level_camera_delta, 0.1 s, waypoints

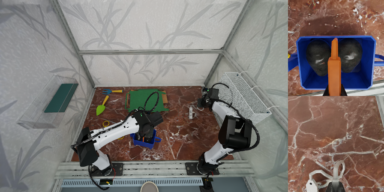R 445 763 574, 4 78 63, 100 3 -9, 9. L 1 719 310, 2 97 25, 97 4 -23, 12. Camera 882, 0 76 65, 100 1 0

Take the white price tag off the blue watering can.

R507505525508500497491 L507487506506510492488
